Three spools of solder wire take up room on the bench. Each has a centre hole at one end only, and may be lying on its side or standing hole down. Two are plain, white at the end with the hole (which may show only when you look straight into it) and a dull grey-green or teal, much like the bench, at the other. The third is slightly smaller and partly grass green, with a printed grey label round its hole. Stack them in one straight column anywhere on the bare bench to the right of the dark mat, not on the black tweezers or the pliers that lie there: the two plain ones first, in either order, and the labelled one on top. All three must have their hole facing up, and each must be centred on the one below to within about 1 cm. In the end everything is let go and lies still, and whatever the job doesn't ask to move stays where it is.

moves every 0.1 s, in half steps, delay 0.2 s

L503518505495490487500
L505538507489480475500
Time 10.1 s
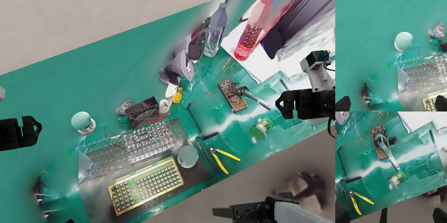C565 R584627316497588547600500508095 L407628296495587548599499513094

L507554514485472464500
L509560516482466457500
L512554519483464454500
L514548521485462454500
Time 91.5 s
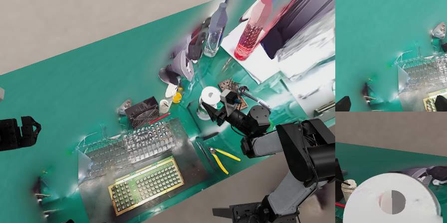C565 R537675345429510570570499571058 L407629296494588548599499514094

R502446509524500503490
R505450507522502503490
R507454508522502503490
R509460506520502502490
R511464504518502502490
R509468504518502502490
R505474503516502501490
R504480503514500501490
R502482502514500501490
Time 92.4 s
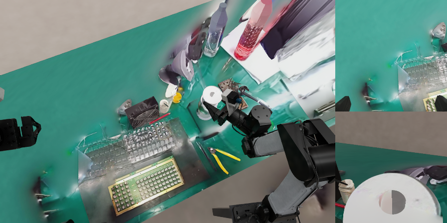C565 R538675346430510571571499570058 L407629296494588548599499514094

R501486504512500500490
R501486504512500502490
R501484504512500502490
R501484506512500502490
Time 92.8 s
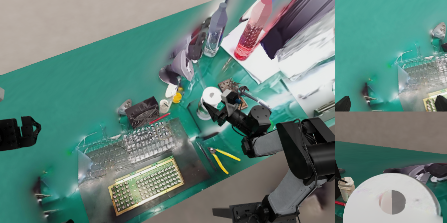C565 R538677346430512571571500570058 L407629296494588548599499514094

R501484506512500502490
R501480506514500503490
R500482508514500503490
R500482510514500503490
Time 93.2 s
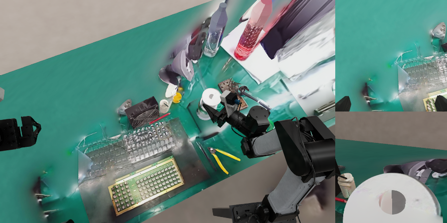C565 R538679346430514570571501570058 L407629296494588548599499514094

R502478511514500503490
R502478511514500503490
R500476512514500501490
R500478512514500503490
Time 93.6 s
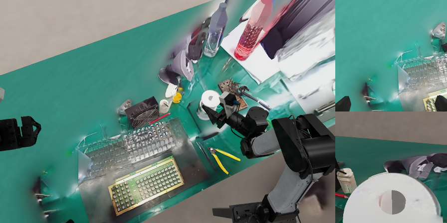C565 R538682345430516570571503570058 L407629296494588548599499514094

R499482514514500503490
R499486514512500502490
R500500500500500500490
hold
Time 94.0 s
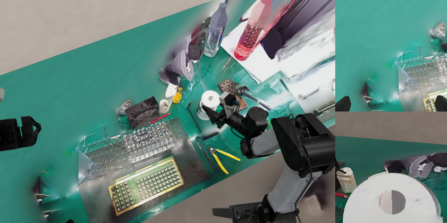C565 R538683346430515570571502571058 L407629296494588548599499514094

hold
hold
R500500500500500500538
R500500500500500500538
R500500500500500500531
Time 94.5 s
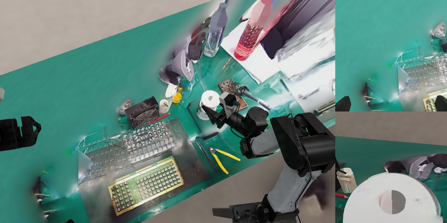C565 R538683346430515570571502571060 L407629296494588548599499514094

hold
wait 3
R517476489498508502500
R532452476493516503500
R541436468480526506500
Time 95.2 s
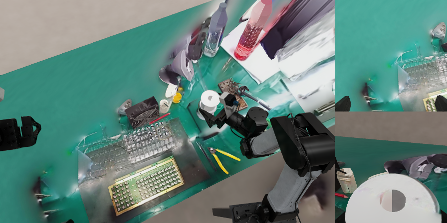C565 R538682346430515570571502571094 L407629296494588548599499514094

R545442471468536508500
R544472476449540508500
R546506477437542509500
R553526482425542507500
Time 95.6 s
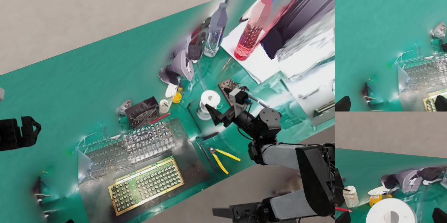C565 R542664342436510577577502564094 L407629296494588548599499514094

R555526489423542504500
R566506495425540505500
R575496495426538503500
R585504493423538504500
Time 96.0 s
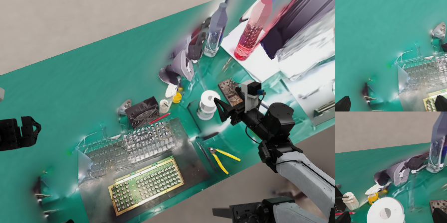C565 R549656340450525583586518547094 L407629296494588548599499514094

R590514490423536504500
R588528488423534506500
R586538489423532506500
R585550493425532509500
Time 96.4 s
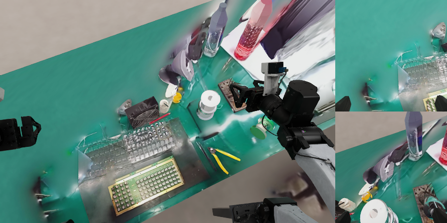C565 R561645342463544582592529526094 L407629296494588548599499514094

R585554493429530510500
R587558494432530512500
R586558498434530513500
R555550489449522512500
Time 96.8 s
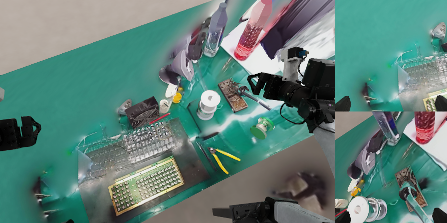C565 R576646345474565572593536501094 L407629296494588548599499514094

R550552484450520514500
R553554480448522516500
R566558485445528517500
R563568481443530519500
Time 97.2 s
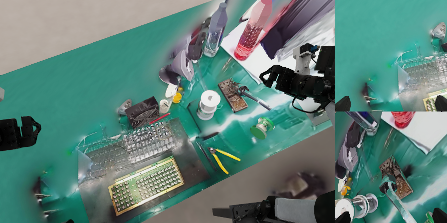C565 R586650347478578559590539482094 L407629296494588548599499514094

R550576467439528520500
R543576462437528519500
R534576456437526518500
R527580448435526517500
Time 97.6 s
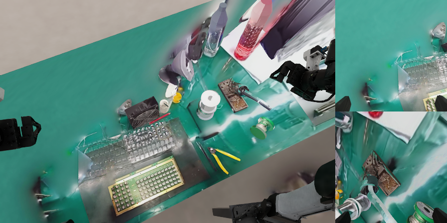C565 R597656348479587544584539462094 L407629296494588548599499514094

R518582442434526515500
R513582439434526515500
R508582434434524513500
R504574433436522513500
